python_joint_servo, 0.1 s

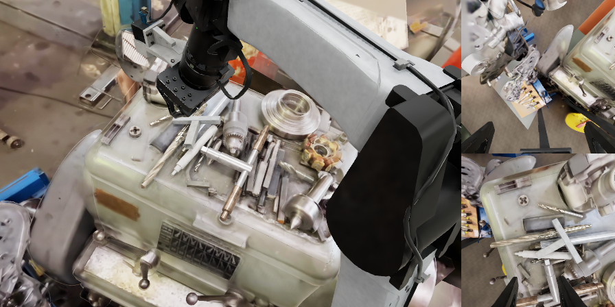R joints 14 113 108 -68 -2 -22, 428 -117 165, 26 11 -96, 58 -81 7, 44. L joints 13 76 97 -84 7 11, 270 270 304, 46 -2 -89, -1 -100 2, 95. Camera 68 -11 558, 51 -31 -80, -29 -94 18
right.servo_j([0.242, 1.977, 1.877, -1.188, -0.037, -0.382])
right.gripper.move(0.044)
left.servo_j([0.222, 1.323, 1.686, -1.471, 0.126, 0.190])
left.gripper.move(0.095)

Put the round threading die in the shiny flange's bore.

right.servo_j([0.289, 2.146, 2.051, -1.210, -0.040, -0.468])
right.gripper.move(0.043)
